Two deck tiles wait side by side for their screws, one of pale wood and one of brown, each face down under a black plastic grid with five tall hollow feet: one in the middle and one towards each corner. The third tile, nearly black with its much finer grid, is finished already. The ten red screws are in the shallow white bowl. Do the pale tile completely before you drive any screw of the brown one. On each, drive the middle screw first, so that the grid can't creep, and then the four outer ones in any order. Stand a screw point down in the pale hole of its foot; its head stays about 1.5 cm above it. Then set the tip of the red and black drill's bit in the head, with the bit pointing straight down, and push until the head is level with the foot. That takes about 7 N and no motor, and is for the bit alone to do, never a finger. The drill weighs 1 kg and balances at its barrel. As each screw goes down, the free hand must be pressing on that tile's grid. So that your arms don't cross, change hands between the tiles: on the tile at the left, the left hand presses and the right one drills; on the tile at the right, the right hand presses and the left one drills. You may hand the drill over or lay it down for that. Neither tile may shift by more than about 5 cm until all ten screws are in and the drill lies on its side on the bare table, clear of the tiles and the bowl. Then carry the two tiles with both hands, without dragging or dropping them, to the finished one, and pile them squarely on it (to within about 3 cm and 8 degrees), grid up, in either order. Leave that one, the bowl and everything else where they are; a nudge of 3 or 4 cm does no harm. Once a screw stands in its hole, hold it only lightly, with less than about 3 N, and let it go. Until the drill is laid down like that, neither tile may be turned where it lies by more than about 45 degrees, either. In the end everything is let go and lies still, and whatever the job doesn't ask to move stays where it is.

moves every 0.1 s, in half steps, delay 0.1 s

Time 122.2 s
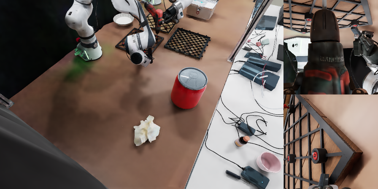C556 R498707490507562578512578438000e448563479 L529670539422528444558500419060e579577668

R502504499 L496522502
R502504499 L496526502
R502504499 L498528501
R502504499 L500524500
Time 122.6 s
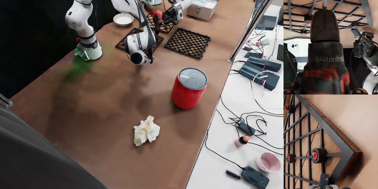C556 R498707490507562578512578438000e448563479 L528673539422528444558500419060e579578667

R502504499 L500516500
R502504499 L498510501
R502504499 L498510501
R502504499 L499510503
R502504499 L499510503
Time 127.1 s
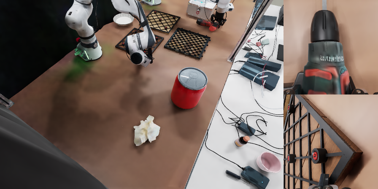C556 R498707490507562578512578438000e448563479 L679710591519596518570500429060e588602658

R502504499 L504502498
R502504499 L504502498
R502504499 L504502498
R502504499 L504502498
R502504499 L504502498
R502504499 L504502498
R502504499 L504502498
R502504499 L504502498
R502504499 L504502498
R500478500496500500540 L504502498500500500527
R501450502492502501540 L504500498500500500527
R504420540484504503540 L504500498500500500527
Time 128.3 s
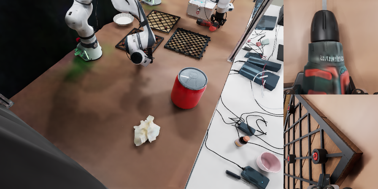C556 R499701490508565576511575435016e440558483 L679710591519596519570500429072e588602658

R504410579477506503534 L502500499500500500520
R504450618472506506525 L497470503500502500468
R507484630473508508516 L492444506500504500460
R512504630475508507507 L469404518500512500460
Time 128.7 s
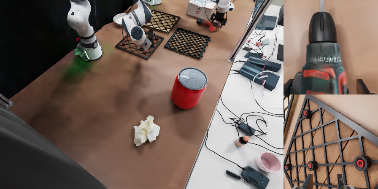C556 R500692510508576564505564423046e425549491 L679705591520596518569499428076e586596660

R515500629476508506500 L449388529501518502469
R515490629476508504500 L409422540499526503479
R513494628476508504500 L386464548499534503490
R514498627475508507500 L368504552499536503500
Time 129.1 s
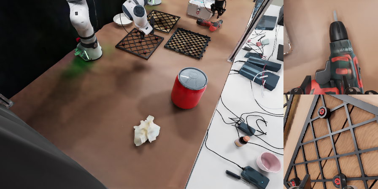C556 R503691537508587549499549413045e421548500 L664689597521597514554500416045e577576668

R517498628475508507500 L371504550498534501500
R520498625475508507500 L376498550499534503500
R516496620475508507500 L374500551499536503500
R511496569485504505500 L425502533498520501500
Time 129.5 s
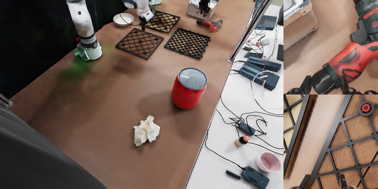C556 R506691564506594533493533406045e424550508 L637689607522597508531501405045e565560680

R513496569484504503500 L424500531498520501500
R509498540488504503500 L460500518500514500500
R508498588482504504500 L415502531499520503500
R512498602478508505500 L401498539500530500500
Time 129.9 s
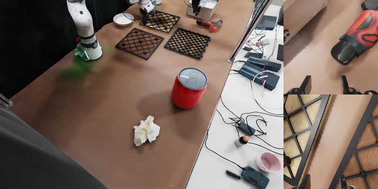C556 R507691577505597524489525404045e429553515 L625689611523597505518501402045e558553689

R522494628472508506500 L368502552499536503500
R519504627473508508500 L366498553497534503500
R522512610473508508500e553562575 L378498551499534503500
R519526564478506505500e543552553 L380508546499534503500
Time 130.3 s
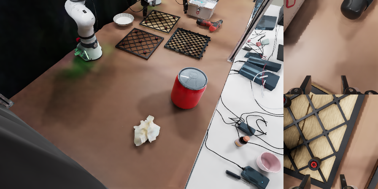C556 R509692603501600506484506401045e436561527 L599690621522598498492500400045e549548700

R512532527486504502500 L382518545499534503500
R506520493494502501500 L431530528499524503500
R502502495 L473536514498514501500
R502492499 L504524498
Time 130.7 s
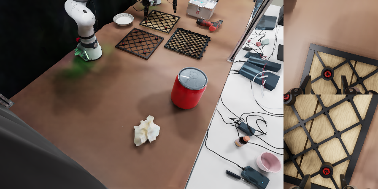C556 R511697607500600500482500402045e441567533 L582694627519598494474499404045e543546707

R502494495 L502512499
R502496495 L500496500
R500496496 L501496502
R501496497
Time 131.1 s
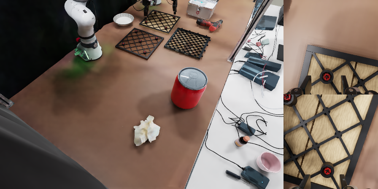C556 R511697607500600500482500402045e441567533 L583696627519598493473499404045e545546704

hold
hold
hold
hold
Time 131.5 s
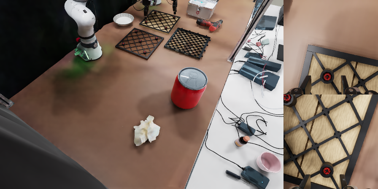C556 R511696606500600499482499402045e441567533 L583696627520598494473499404045e545546704

hold
R500508500 L498508501
R500518500 L498518501
R500534500 L499534498
R501544502 L503544497
R501544502 L505544496
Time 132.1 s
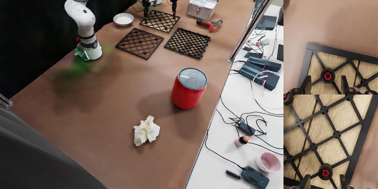C556 R511702606500600499482499402045e442569535 L582701628519598494473500404045e547548700

R503538501 L503538497
R503526503 L503524497
R503518503 L503516497
R502506504500500500460 L503506497500500500460
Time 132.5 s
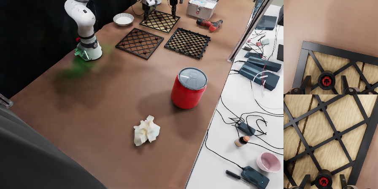C556 R511707606500600499482499402045e444571536 L582707628520598494473499404045e552550694

R501502502500500500460 L504504498500500500460
R501500502500500500460 L502502499500500500460
R500502500500500500467 L502502499500500500468
R500502500500500500473 L502502499500502500473
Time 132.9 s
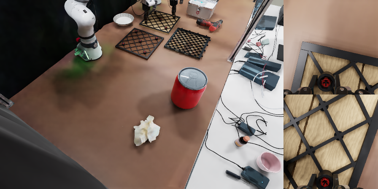C556 R511707606500600499482499402026e444571537 L582707627520598494473499404026e552550694

R500502500500500500473 L502502499500502500473
R502492499500500500473 L502490499500500500473
R502480499 L502480499
R505450491 L507450490
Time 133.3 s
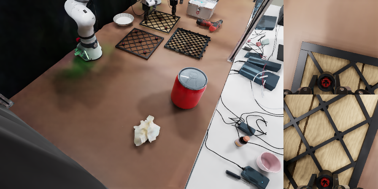C556 R511707606500600499482499402026e443570536 L583706627519598494473500404026e550549696

R509424485 L511424484
R529432452 L530432454
R545458428 L545458430
R555490408 L557490405
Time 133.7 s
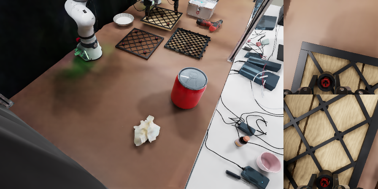C556 R517695598500600499482499402026e442566530 L588694619520598494474499404026e547548699

R555496408 L558500404
R554494415 L557496411
R554492415 L557492411
R556492414 L557494411
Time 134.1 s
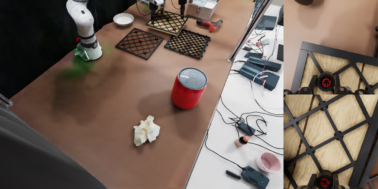C556 R529695579500600498482498402026e445564524 L600694600520598494473499404026e555554687

R555494412 L556494410
R556494414 L556494410
R556492414 L558494409
R557492416 L559494411
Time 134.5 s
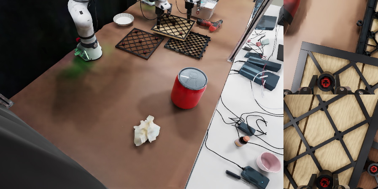C556 R540695560500600499482499402026e448565518 L612694582520598494474499404026e562562675

R556494414 L559496411
R557492416 L559494411
R558492413 L560494408503502501490
R557492416 L561494410
